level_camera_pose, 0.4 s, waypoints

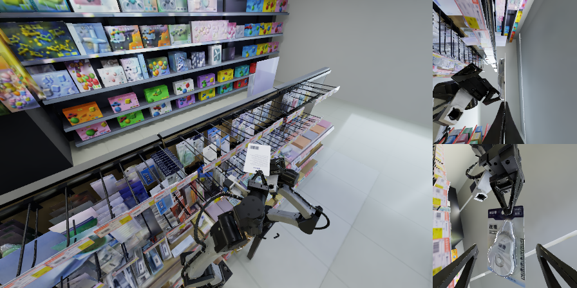R 191 472 428, -58 -68 -45, 82 -50 -29, 92. L 154 442 361, 31 -11 94, -7 -99 -10, 2. Camera 1082, 0 64 77, 100 0 0
R548618357442432455582450471092 L539610340531489594493401490002

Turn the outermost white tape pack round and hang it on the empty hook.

R541609359441432457581448472093 L539610340531489594493401490000
